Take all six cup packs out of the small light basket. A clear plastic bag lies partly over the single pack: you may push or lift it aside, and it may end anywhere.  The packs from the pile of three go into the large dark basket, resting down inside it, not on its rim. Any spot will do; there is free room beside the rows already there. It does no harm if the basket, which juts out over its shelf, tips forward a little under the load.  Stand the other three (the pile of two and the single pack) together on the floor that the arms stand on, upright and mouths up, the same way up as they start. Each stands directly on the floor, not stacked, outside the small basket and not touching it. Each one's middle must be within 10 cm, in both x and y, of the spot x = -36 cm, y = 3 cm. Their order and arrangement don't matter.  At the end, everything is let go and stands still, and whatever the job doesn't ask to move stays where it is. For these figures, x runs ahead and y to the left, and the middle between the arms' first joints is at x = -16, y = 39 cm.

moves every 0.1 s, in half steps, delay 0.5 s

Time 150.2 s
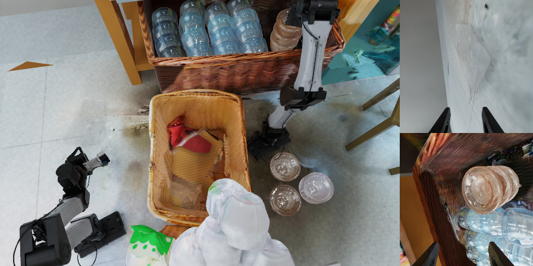C568 R582658432510564577485577438060 L378749332473540588511592461040

R490488502505496507500
R490488502505496507500
R490488502505496507500
R491488504506496505500
R491488504506496505500
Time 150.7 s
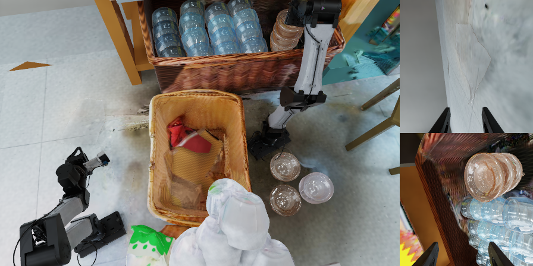C568 R580657431505564577485576437060 L378749332473540588511592461040

R491488504506496505500
R491488504506496505500
R491488504506496505500
R491488504506496505500
R493488505506498505500
R496488504506498505500
R497490505507500504500
R498490504505500503500
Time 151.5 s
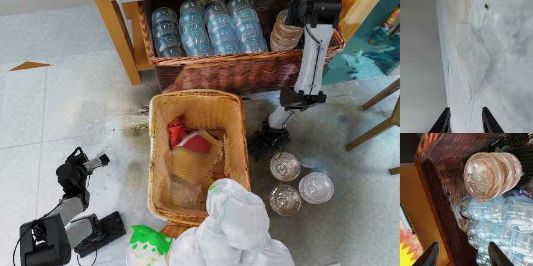C568 R580657430505564577485576437060 L378749332473540588511592461040

R498492504
R499492502
R499492502
R499492502
R499494502
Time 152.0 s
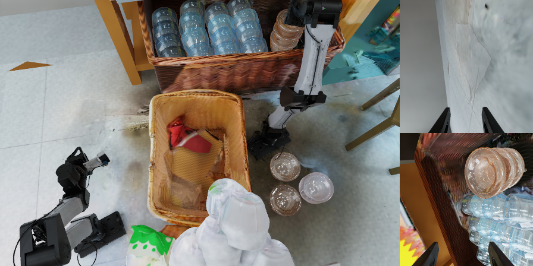C568 R579657431502563577484577438060 L378749332473540588511592461040

done
